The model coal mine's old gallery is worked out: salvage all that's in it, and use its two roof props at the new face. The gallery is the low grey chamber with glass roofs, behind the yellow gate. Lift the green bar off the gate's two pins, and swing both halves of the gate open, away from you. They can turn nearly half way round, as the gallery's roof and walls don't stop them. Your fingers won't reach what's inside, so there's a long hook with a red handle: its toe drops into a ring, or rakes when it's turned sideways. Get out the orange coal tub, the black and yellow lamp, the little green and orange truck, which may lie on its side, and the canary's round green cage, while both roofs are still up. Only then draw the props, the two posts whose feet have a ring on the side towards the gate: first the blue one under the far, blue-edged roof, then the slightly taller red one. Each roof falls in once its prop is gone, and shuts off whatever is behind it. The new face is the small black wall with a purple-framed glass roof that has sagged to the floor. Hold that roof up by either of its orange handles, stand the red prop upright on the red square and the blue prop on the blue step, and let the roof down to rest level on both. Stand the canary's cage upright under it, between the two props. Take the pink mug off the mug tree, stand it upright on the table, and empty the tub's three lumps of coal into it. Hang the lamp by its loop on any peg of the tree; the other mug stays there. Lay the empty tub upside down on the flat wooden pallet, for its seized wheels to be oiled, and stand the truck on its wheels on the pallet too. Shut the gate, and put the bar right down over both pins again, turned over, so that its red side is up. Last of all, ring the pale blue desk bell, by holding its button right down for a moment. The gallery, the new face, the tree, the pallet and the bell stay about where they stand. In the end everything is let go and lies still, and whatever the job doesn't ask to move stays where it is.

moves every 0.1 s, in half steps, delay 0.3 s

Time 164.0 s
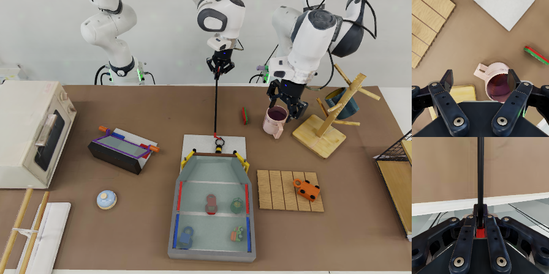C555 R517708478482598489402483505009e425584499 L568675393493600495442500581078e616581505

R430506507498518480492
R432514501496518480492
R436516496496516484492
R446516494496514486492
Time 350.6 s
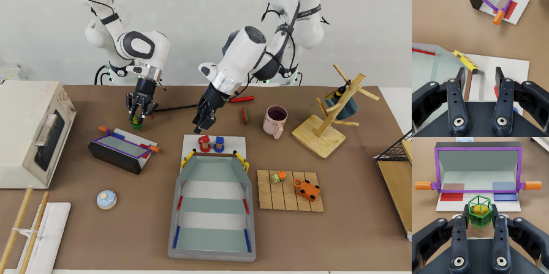C555 R434704407470562428408501539036e384581502 L492678380453585478494522597046e584586487

L420550493486532506500
L420552493486532506500
L422550495486530506500
L438534494490522506500
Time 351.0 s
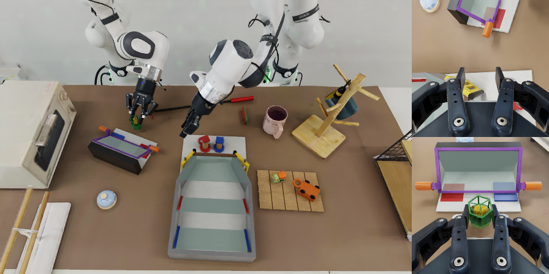C555 R434704407470562428408501539036e384581502 L482686381448584482511527596046e576591483

L446526494492518506500
L452516494492516506500
L456512496492516506500
L458510500494514506500
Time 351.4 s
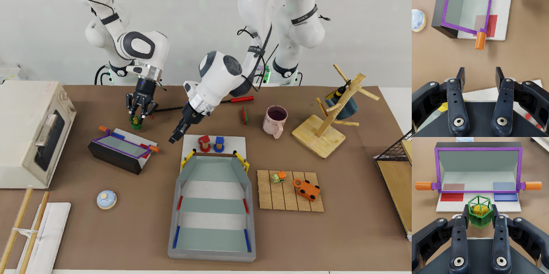C555 R434704407470562428408501539036e384581502 L473695381445583486524532592046e570596479

L462508500496512506500
L466504502496510504500
L470502502496508504500
L472500504498508506500
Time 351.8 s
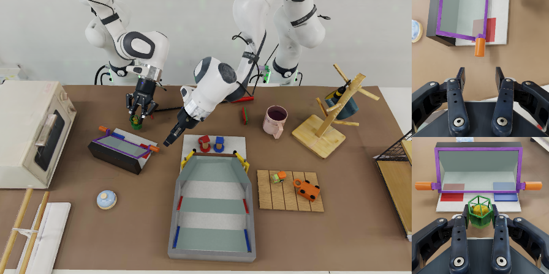C555 R434704407470562428408501539036e384581502 L469699381444582488531535588046e567599476

L472500504498508506500
L474498502498508506500
L478496502498506504500
L480492502
